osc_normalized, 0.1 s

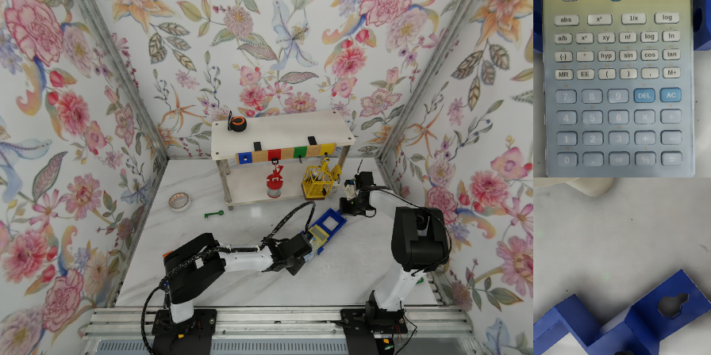R 395 -284 38, 30 20 -93, 1 -98 -21, 0. L 202 -68 23, 32 -36 -88, -74 -67 1, 36. Camera -110 31 878, 64 1 -77, 0 -100 -1

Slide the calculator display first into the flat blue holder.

[0.002, -0.001, 0.000, 0.000, 0.000, 0.000, 1.00, 0.009, -0.013, 0.001, 0.001, 0.004, -0.006, 0.22]
